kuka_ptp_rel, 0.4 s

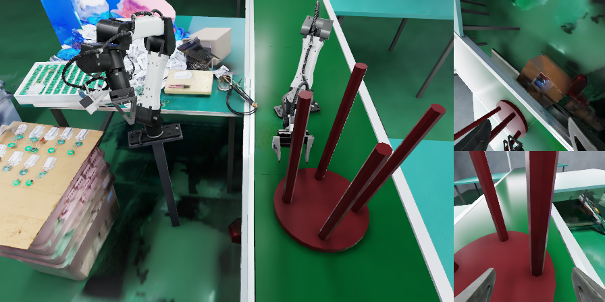R joints 144 88 27 50 -16 2, -360 -103 152, -92 34 -19, 36 93 -8, 80. L joints 144 53 72 -81 -24 51, -186 361 270, -59 -7 -81, 80 13 -59, 80. Camera -878 268 867, 63 -19 -75, -27 -96 2

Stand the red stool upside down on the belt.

R: PTP_REL {A1 -0.15, A2 0.16, A3 -0.10, A4 0.23, A5 -0.14, A6 -0.03}
R: GRIP(80.1)
L: GRIP(79.7)
